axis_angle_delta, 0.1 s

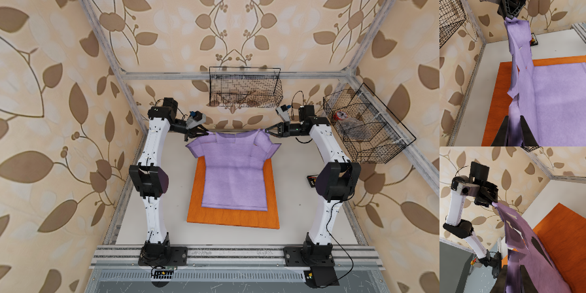R 453 -149 316, 9 98 -15, 60 -18 -78, 12. L 434 128 326, 9 -90 -42, -98 -1 -18, 11. Camera -124 60 913, 63 1 -78, 1 -100 -1

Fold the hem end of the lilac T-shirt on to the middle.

right position: 0.1 0.0 -0.4; rotation: -0.07 0.88 0.47 0.9; gripper: 0.0
left gripper: 0.0
